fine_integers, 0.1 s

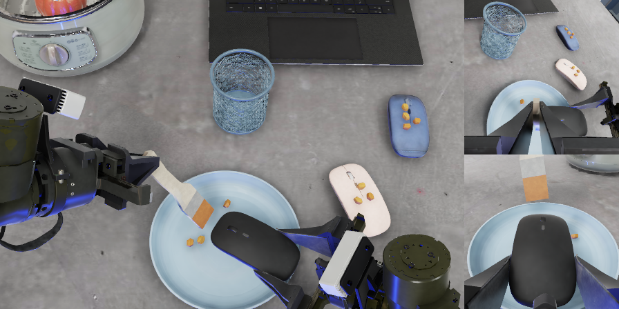R 252 -74 64, 49 79 -36, 85 -52 0, 56. L 304 69 197, 49 -67 -56, -53 -74 42, 4. Camera 5 3 727, 51 -4 -86, -1 -100 3
25171,-7409,6371,-19376,-10804,-13187,5615,30368,6903,19735,22813,-4699,9176,439

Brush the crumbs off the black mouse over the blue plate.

25173,-7401,6377,-19396,-10797,-13192,4434,31163,6974,20031,22893,-4720,9055,0
